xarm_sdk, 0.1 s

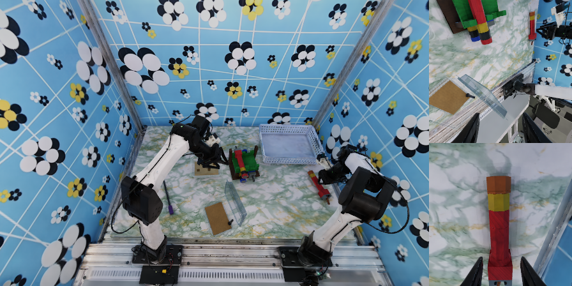R 317 -478 64, 9 2 -100, 19 -98 0, 43. L 288 42 259, -10 -69 -71, -7 -71 70, 45. Camera -124 65 896, 64 1 -77, 1 -100 0
right.set_servo_cartesian([316.9, -478.1, 64.4, 179.8, -5.5, 11.2])
right.set_gripper_position(386)
left.set_servo_cartesian([288.0, 42.1, 258.8, 135.6, 1.2, -7.1])
left.set_gripper_position(400)

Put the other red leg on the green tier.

right.set_servo_cartesian([316.4, -477.5, 58.7, 179.7, -5.5, 11.2])
right.set_gripper_position(388)
left.set_servo_cartesian([287.9, 41.8, 259.0, 135.5, 1.1, -7.2])
left.set_gripper_position(409)
